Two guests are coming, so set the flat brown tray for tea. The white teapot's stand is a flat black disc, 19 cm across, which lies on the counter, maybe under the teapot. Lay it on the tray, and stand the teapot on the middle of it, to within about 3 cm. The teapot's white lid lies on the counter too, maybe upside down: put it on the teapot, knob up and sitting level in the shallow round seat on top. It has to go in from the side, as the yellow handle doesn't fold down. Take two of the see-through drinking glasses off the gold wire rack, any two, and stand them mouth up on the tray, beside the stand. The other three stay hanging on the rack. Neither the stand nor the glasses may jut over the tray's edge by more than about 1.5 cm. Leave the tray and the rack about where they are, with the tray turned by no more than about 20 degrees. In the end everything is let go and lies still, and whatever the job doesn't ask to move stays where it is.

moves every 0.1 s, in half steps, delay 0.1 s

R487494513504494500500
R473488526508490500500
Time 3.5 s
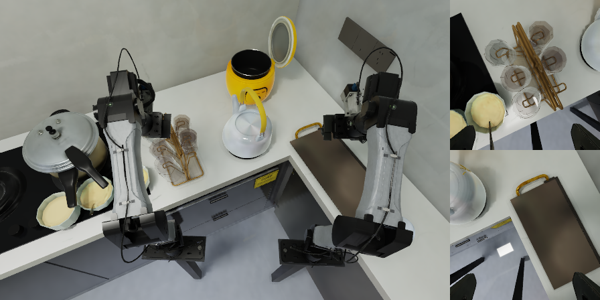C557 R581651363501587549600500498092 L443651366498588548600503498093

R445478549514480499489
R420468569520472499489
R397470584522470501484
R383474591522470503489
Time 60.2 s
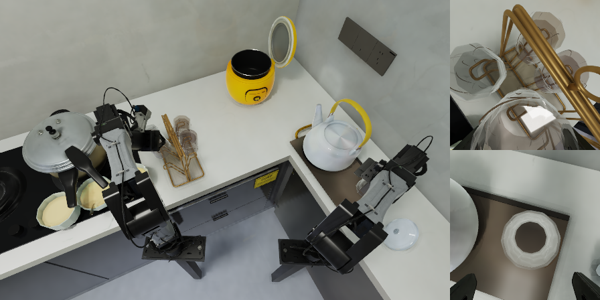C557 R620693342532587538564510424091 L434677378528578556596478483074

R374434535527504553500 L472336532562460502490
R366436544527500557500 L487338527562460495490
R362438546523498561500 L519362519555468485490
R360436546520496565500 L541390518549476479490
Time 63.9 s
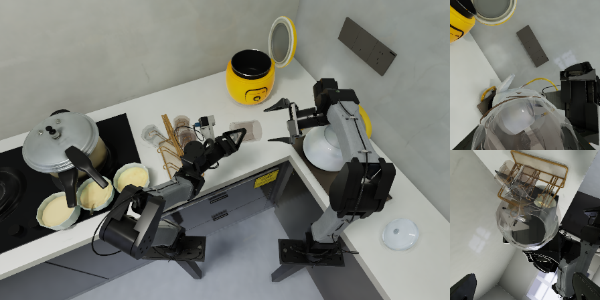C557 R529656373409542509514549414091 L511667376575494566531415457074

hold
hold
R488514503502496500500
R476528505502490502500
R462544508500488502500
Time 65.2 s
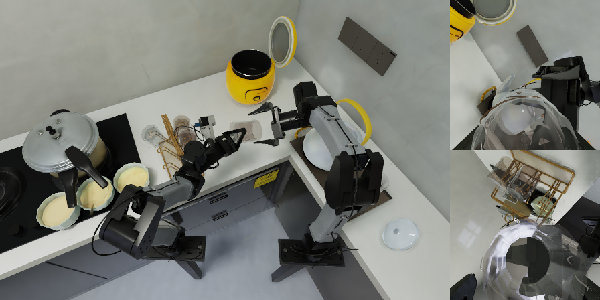C557 R518665376408540503520553418091 L511667376575494566531415457074

R494528498490502499500
R490532499492502498500
R490534499492502498500
R490534497490502497500
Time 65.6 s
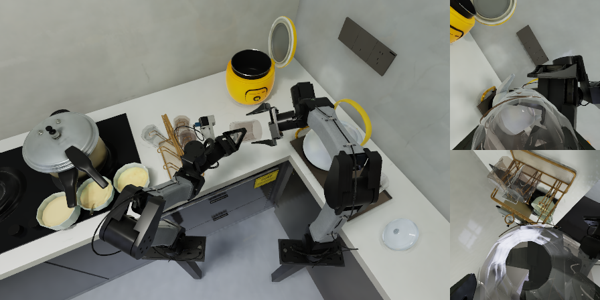C557 R516666377408539503520553418091 L511667376575494566531415457074

R496530496490504497500
R500528496490504497500
R504528496490504497500
R504524496492502496500
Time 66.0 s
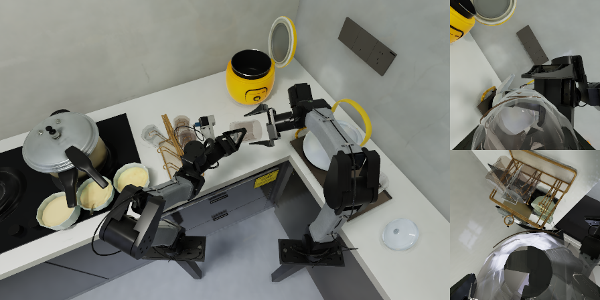C557 R515667377408539503520552417091 L511667376575494566531415457074

R504524496494502496500
R504524496494502496500
R504520498496502496500
R504512500
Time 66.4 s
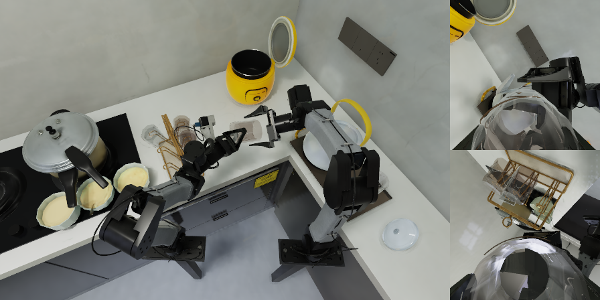C557 R515669376408540502520550416091 L511667376575494566531415457074

R502506500
R502504500
hold
hold
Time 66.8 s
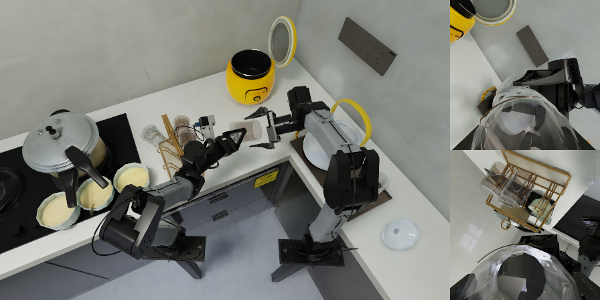C557 R515670376409541502520549415091 L511667376575494566531415457074

hold
hold
R500498500500500500460
R500498500500500500460
R500498498500500500474
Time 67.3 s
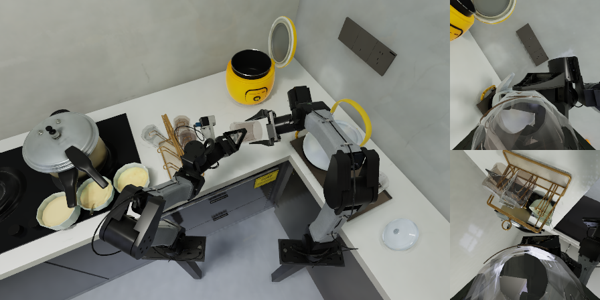C557 R515670377409541503520550416074 L511667375575494566531415457074

R500498498498500500473
R500500498498500500473
L498500502500498500520
L498500502500498500520
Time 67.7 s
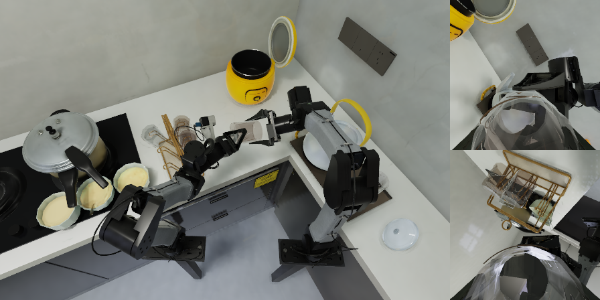C557 R515670377409541503520550415074 L511667375575494566531415457076

L498500502500498500515
R496490498 L498514498
R496488498 L498514496
R496490498 L500514496
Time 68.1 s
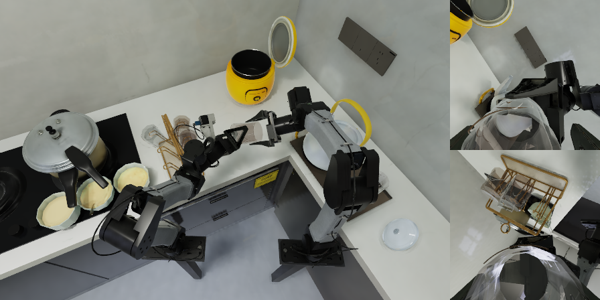C557 R516672377410543503520548415074 L511665376575493566530415456092

R496490498 L500512496
R496490498 L500512496
R509496489504500498490 L487514485
R523502483507504490490 L472516472
R552514467515508473490 L455518454
R580520455524512459490 L443516449
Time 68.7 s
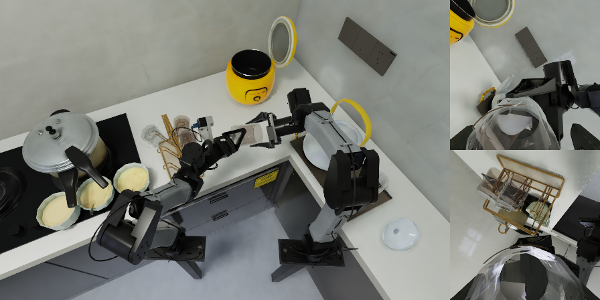C557 R516673374410544502521546414074 L508666373574493567531415457092

R613526448537512444490 L451516451
R633534446542512434490 L466520458496508500500
R647546450544510425490 L484522473494510500500
R656552455544508421490 L497524482490508501500
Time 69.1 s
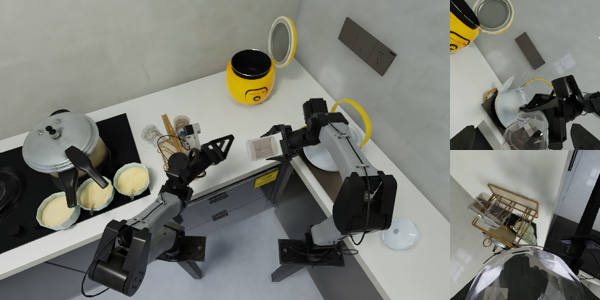C557 R534678363427566515528549418074 L499665367572490568532417454092

R664554461542508420490 L503524490490508501500
R668552462537508418490 L502520492490506501500
R670546462533506416490 L502520494492506500500
R670542460529506416490 L502520494492504500500
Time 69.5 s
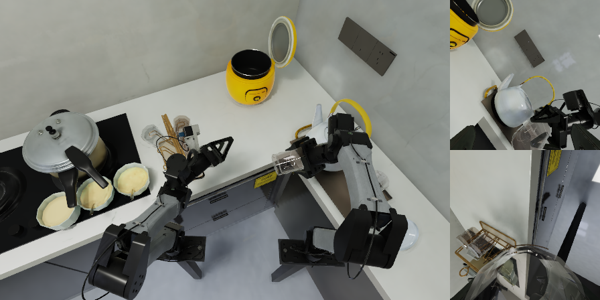C557 R557686356455583533540552425074 L500666366574491567531416455092

R668538456523504413490 L500516496492504500500
R666534453517502411490 L500510498
R661532449509500409490 L500504500
R659532447503498408490
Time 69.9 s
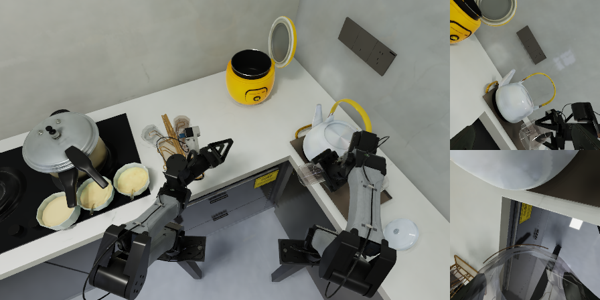C557 R580692350489588546555544429074 L500667365575493566530415457092

R651530451497496408490
R646528454493496410490
R628522461489496420490
R610518462488498431490
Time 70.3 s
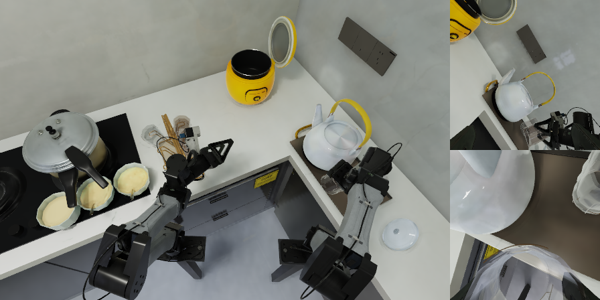C557 R600698346521584551569523432074 L500668365575494566530415457092

R586510467487498443490
R572504470487502453490
R553496475490504465490
R541492476491506474490
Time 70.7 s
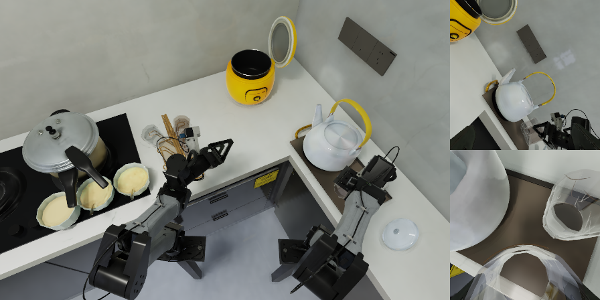C557 R608701344535579550575509435074 L500668365575494566530415458092

R533490478493508480490
R533488482495510482490
R531488482495510482490
R531488482495512482490
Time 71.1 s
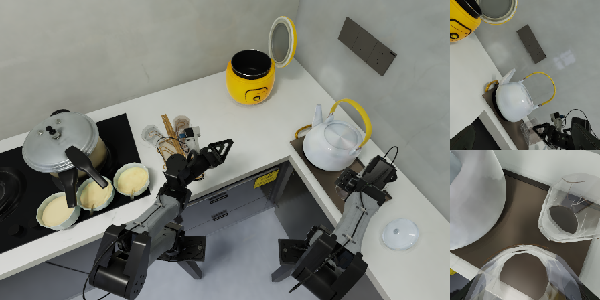C557 R609700344536579550576506436074 L500668365575494566530415458092

R525490485495510486490
R519494487495508490490
R514498491498506494490
R506498496
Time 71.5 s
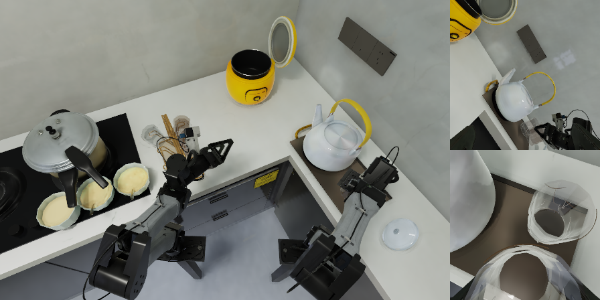C557 R612699342542577547574500433074 L500668365575494566530415458092

hold
hold
hold
hold
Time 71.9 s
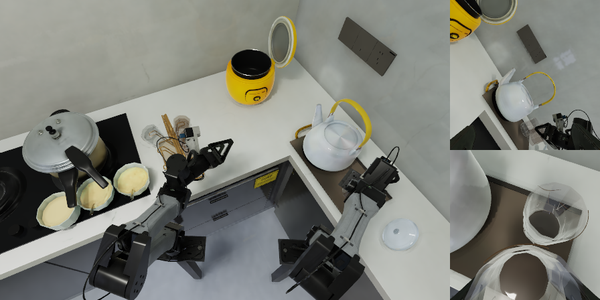C557 R613699342544577546573499432074 L500668365575494566530415458092

R496514502
R496528502
R494538500
R492540498
R492532498
